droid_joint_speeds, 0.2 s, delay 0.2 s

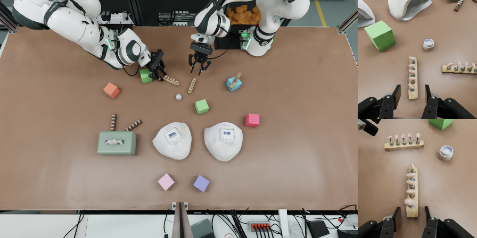R joints -14 39 60 -145 -147 156 110, 229 -98 19, 24 53 -81, 91 -42 -1, 46. L joints -25 11 -44 -150 108 143 -145, 230 104 71, 62 -27 -74, -39 -92 0, 46. Camera 872 2 1065, -32 0 -95, 0 100 0

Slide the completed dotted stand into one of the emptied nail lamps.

[0.00, 0.00, 0.00, 0.00, 0.00, 0.00, 0.01, 0.93, 0.00, 0.00, 0.00, 0.00, 0.00, 0.00, 0.00, 0.48]
